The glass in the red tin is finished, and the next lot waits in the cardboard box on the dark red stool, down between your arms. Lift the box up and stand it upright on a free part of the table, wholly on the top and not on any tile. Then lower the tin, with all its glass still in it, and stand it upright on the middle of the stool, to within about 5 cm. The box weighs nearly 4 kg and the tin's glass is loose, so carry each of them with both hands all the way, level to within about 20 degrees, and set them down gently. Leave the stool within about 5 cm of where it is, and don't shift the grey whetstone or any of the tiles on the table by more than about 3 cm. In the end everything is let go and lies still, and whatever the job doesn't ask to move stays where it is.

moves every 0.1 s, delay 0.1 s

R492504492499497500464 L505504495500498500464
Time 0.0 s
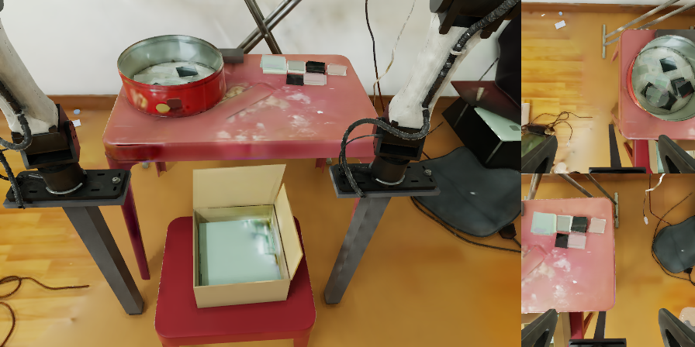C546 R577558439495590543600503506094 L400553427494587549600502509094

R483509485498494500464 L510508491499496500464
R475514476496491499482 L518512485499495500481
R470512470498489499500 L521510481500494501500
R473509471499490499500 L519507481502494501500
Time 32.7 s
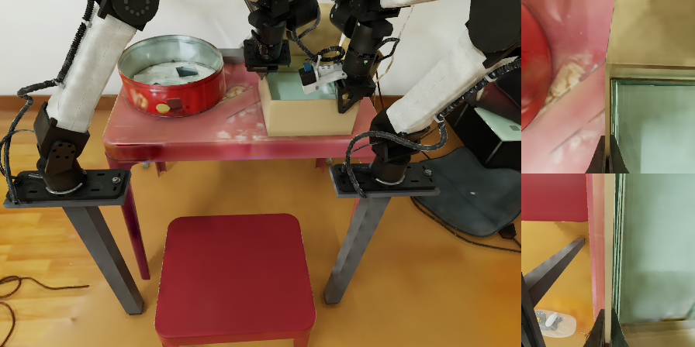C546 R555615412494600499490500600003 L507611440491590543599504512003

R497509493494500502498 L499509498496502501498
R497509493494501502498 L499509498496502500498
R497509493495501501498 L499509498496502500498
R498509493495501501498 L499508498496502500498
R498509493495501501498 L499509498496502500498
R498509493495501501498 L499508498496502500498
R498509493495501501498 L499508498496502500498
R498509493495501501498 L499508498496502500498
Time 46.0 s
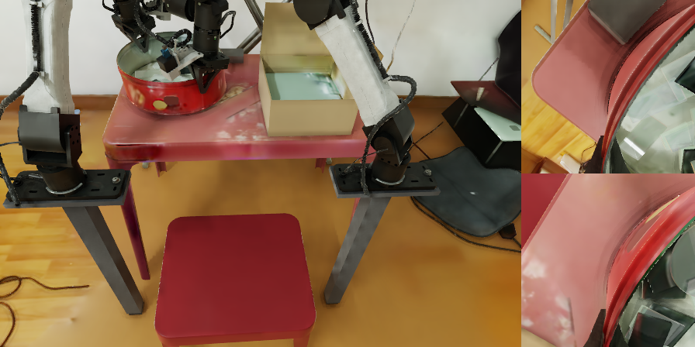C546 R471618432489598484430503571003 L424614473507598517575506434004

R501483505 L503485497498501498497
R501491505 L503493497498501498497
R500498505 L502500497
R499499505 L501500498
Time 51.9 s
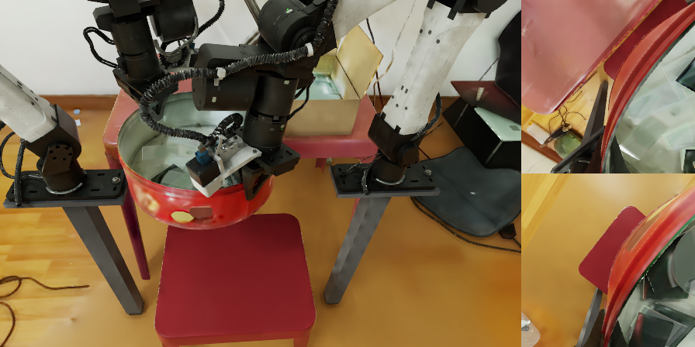C546 R502607338487597479431506572003 L455602380501599513573508433004

R520523491507500499498 L536523490507489486497
R522530485507499499498 L541530485507489485497
R519524491506500499498 L539523492507489485497
R520526495506498499498 L540526494507489484497
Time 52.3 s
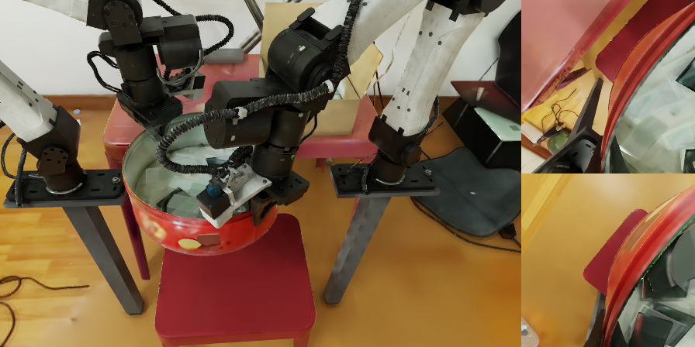C546 R504614331486597479430505571003 L457609372501599512574508434004

R522530497506496499498 L541530494507488483497
R524537494506494499498 L543538490507487482497
R520527498506496499498 L542528495507488482497
R520528501506495499498 L541529496507488482497
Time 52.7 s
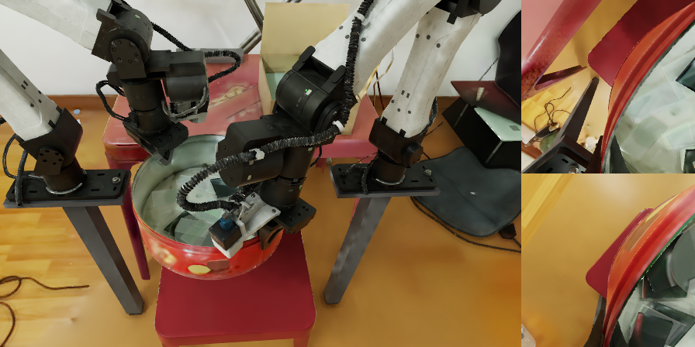C546 R508623327486597478427505569003 L459618366500599512576508436004

R521531502505493500498 L540532496507487482497
R523539502505491500498 L541540493506486482497
R519529504505492500498 L540530497507487481497
R518529507505492500498 L538531499507488481497
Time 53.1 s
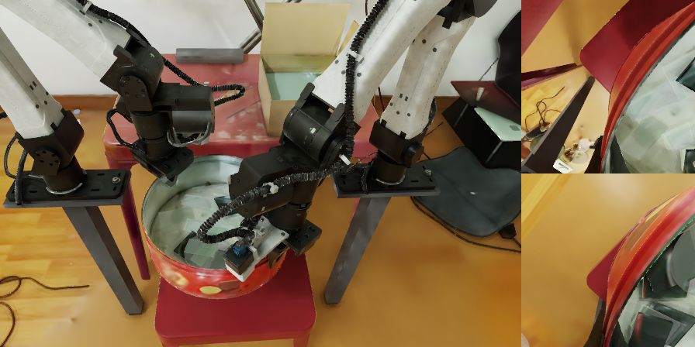C546 R511634325487597478424505565003 L461629362499599512579508440004

R518532509505490500498 L537535499506487481497
R519538510505489501498 L537541498506487481497
R518539514505488501498 L536542501506487481497
R516538517504488501498 L533542503506488482497
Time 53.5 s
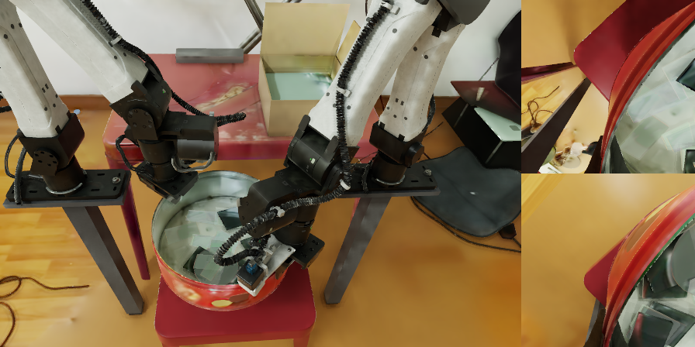C546 R515645326489597478420504560003 L462640360499599514583509445004

R514534518504488502498 L531539505505489482497
R511533523504488502498 L527538510506490482497
R509532526504489502498 L524537513506491483497
R508531527504490502498 L523534516506492484497
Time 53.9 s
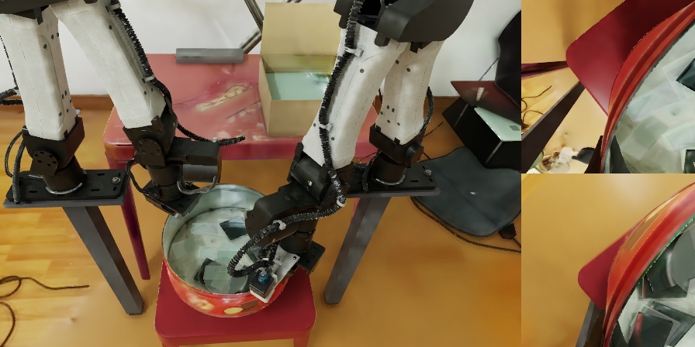C546 R518658331491597478416505554003 L462652360498599514587508452004

R508531527505492501498 L520534517507493485497
R508532527505494501498 L517535518507494486497
R507522521505495501498 L518525515506496487497
R508519518505497500498 L517522513506497487497
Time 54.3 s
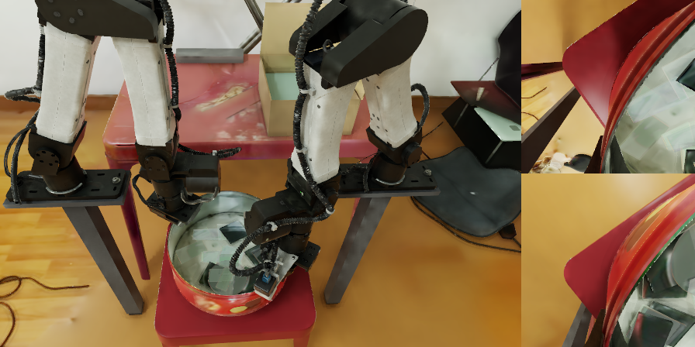C546 R518669338493597478413505549003 L462664364498599515590508457004

R510517515505499500498 L516520511506497488497
R511521514505499499498 L515525509506498488497
R510522512505500499498 L514526508506498489497
R509514510505500499498 L514518507506498489497
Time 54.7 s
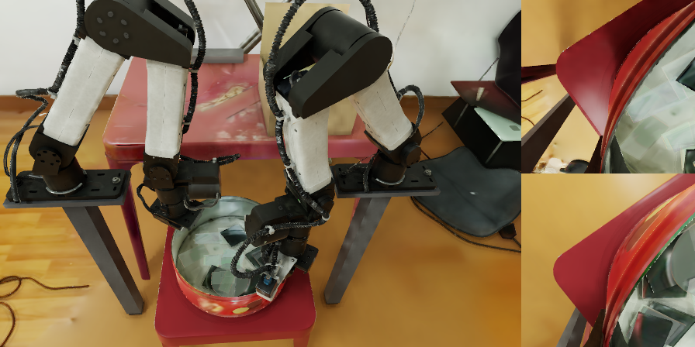C546 R519676340494598479412505548003 L462671365499599515591508458004

R508511509505500499498 L512515507506499490497
R509509510505500499498 L511514507506499491497
R509508510505500499498 L510513507506499491497
R509507510505500499498 L509512507506499492497
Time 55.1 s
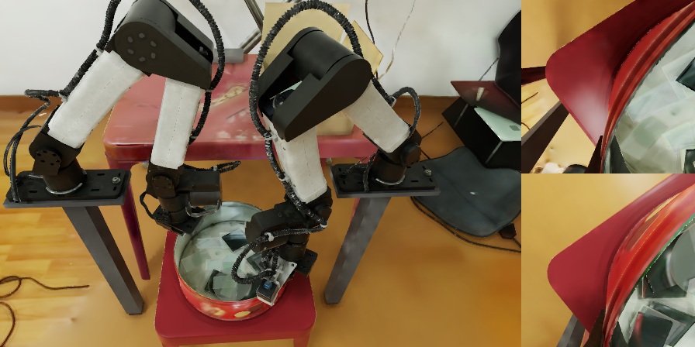C546 R520681341495598479412506547003 L463676365500599515591507458004

R508506510506501499498 L507510506506499492497
R508507510506501499498 L506510506506498493497
R509507510505500499498 L503511504505498494497
R511507510505500499498 L502512502503498495497
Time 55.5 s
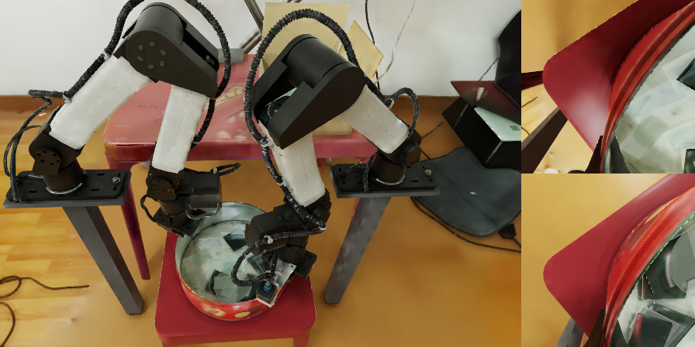C546 R520682341495598479412505548003 L463678366501598517590507457004

R510504510505500499498 L502509501502498495497
R508501510506500499498 L502507501502498496497
R508501510506500499498 L502507501502498496497
R509501510506500499498 L502507501502498496497
R508501510506500499498 L502507501502498496497
R508501510506500499498 L502507501502498496497
R509501510506500499498 L502507501502498496497
R509501510506500499498 L502507501502498496497
R508501510505500499498 L502507501502498496497
R505501508505500500498 L502507501502498496497
R505501508505500500498 L502507501502498496497
R505501508505500500498 L502507501502498496497
R505501508505500500498 L502507501502498496497
R505501508505500500498 L502507501502498496497
R505501508505500499498 L502507501502498496497
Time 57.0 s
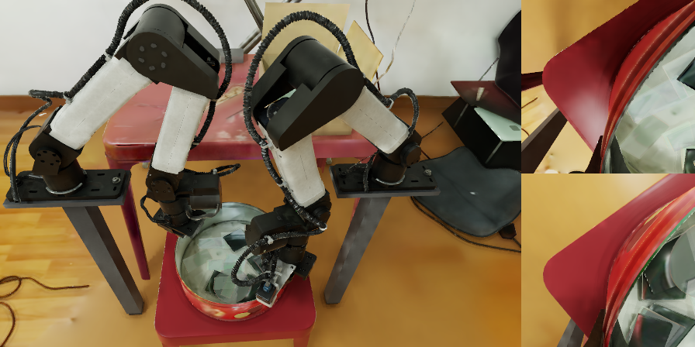C546 R520682341494598479412505548003 L463678366501598518590507457004

R505501508504500499498 L502507501502498496497
R505501508504500499498 L502507501502498496497
R505501507504500499498 L502507501502498496497
R505501507504500499498 L502507501502498496497
R503501507503500500498 L502507501502498496497
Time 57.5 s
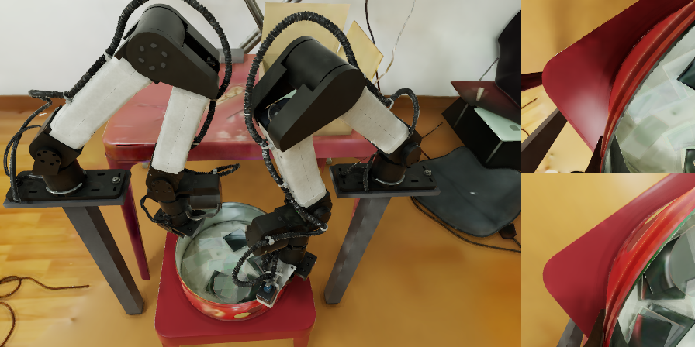C546 R520682341494598479412505548003 L463678366501598518590507457004

R503501507503500500498 L502507501502498496497
R503501507503500499498 L501507501502498496497
R503501507503500499498 L501507501502498496497
R503501507503500499498 L501507501502498496497
R503501507503500499498 L501507501502498496497
R503501507503500499498 L501507501502498496497
R503501507503500499498 L501507500502498496497
R503501507503500499498 L501507501502498496497
R503501507503500499498 L501507501502498496497
R502500504504500499540 L500502500502497496540
R502498502504500499540 L499498500502497497540
R503493494499498497540 L499494501503495496540
R501488476489494495518 L506490507506492493516
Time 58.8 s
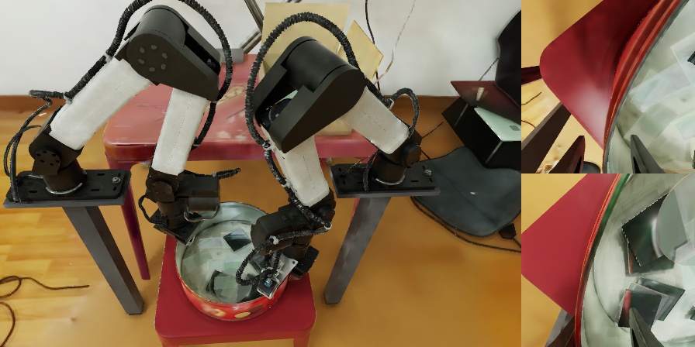C546 R521682350490599496416494554045 L459679363496599512587509452046

R502477469485492494510 L508481506507489491509
R506469468483491492500 L507473503507487491500
R509458467482491491500 L500465497507486492500
R511450468482492490500 L494462493506484494500
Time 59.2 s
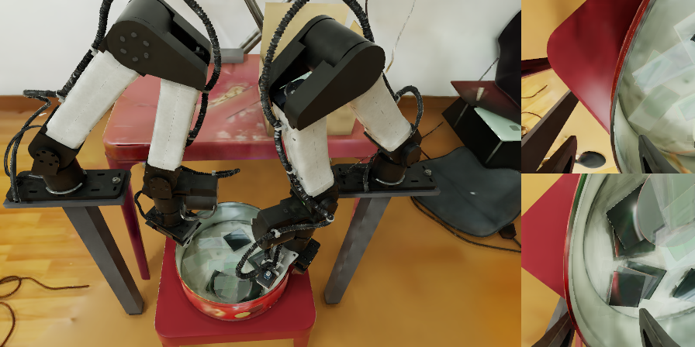C546 R520675353488599501417490555059 L457674360493599509586511450057

R509448463482492490500 L496458494507485494500
R509449460482492490500 L500456498509486493500
R509467459483491490500 L509467506510487491500
R510482459483490490500 L512479513511488490500
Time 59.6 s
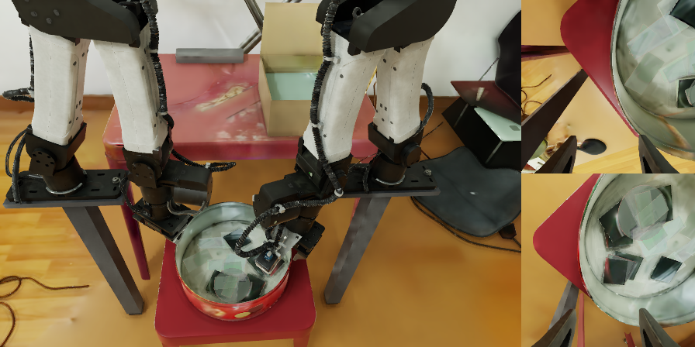C546 R519660352486599500418489557059 L455659354492599508586511450057

R508492457483489490500 L514491518511488490500
R503492455482489492500 L520493518511488487500
R499492453481489493500 L528493518511489484500
R497492452480489494500 L533492518511490482500
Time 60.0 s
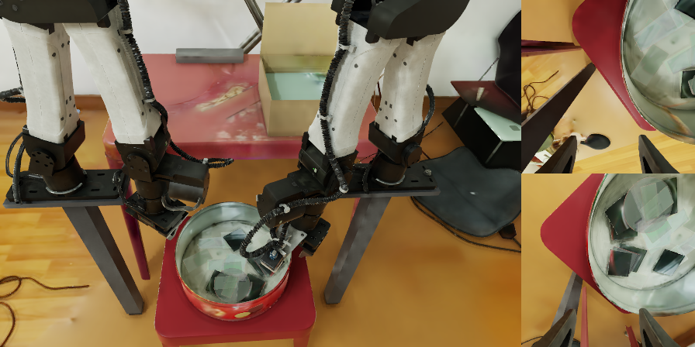C546 R522658352489599502418490556059 L452656354489599508585514450057

R496492452480490495500 L534493519512490482500
R497492452480489495500 L535492519512490482500
R497492452480489494500 L535493520512490482500
R496492453480489494500 L534494519512490482500
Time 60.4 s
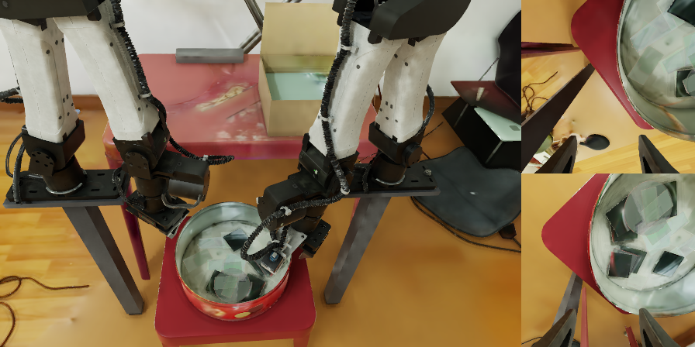C546 R522658352489599502418490556059 L453654354490599509585513449057

R496492454480490494500 L532496519511490483500
R498493455480490494500 L532497519511490483500
R499493455480490494500 L532497518511489483500
R499493455480489494500 L532497518511489483500
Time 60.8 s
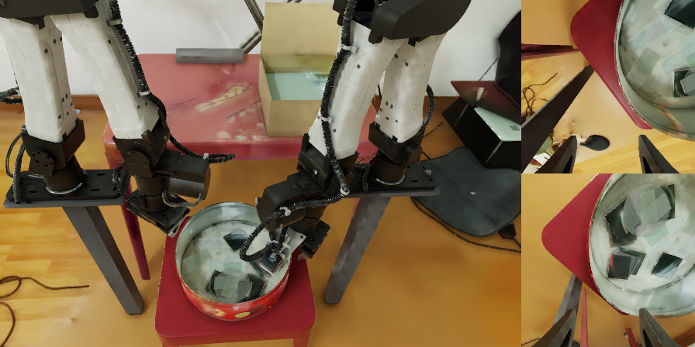C546 R521658351488599502418489556059 L454654354490599509585513449057

R500494458480490493500 L532497516510490483500
R506496464482491492500 L531497514509490484500
R512498471484493491500 L527498511507492485500
R515500476486494491500 L523499508506494488500
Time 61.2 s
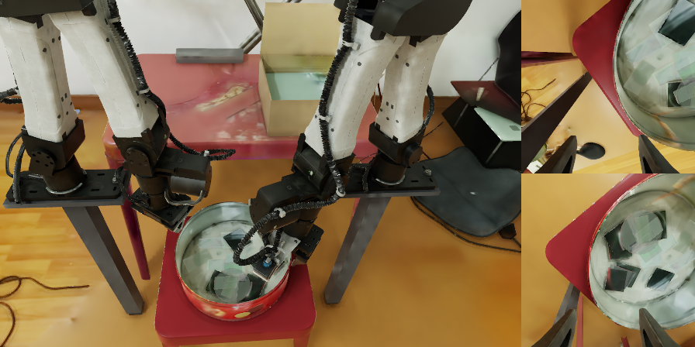C546 R517656346486599496416490552059 L457653357495599514588511453057

R514500479487496491500 L519499505504496490500
R512500482488497492500 L513500503502498493500
R511500485490498493500 L509500501500499495500
R509500488492499494500 L504501499
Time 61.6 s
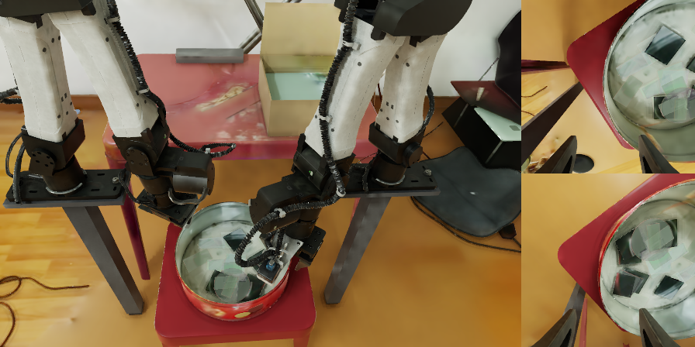C546 R519657342490599490413496550059 L462653359502598519590506458057

R507500491494500496500
R505500494496500497500 L497501499
R503500496498500498500 L497501499
L497501499
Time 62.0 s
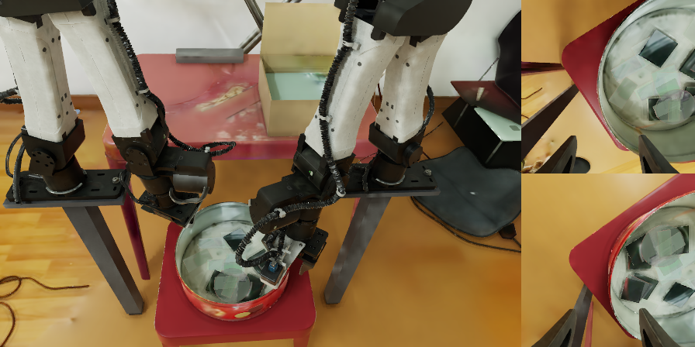C546 R520657340493599485413502549059 L463653359505598519591504458057

L498501499
hold
hold
hold
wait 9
